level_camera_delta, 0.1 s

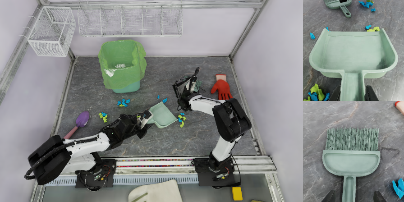R 231 872 540, 34 62 70, 89 2 -45, 46. L -5 844 327, 68 54 51, 60 0 -80, 26. Camera 935, 1 88 48, 100 -1 0

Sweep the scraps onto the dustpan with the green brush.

R497508496498502497499 L500493474501513498474
